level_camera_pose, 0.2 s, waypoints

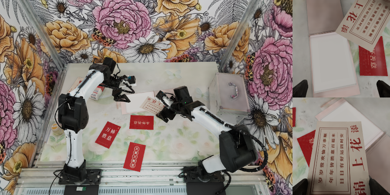R 88 840 466, -57 74 36, 55 2 83, 89. L -96 816 556, 65 76 -2, -2 -1 -100, 95. Camera 966, 0 84 54, 100 0 0
R522710366443574536555502583089 L476704389565576498498499400095

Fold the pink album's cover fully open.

R514708369432571519528501596086 L479705384570571490484503401095
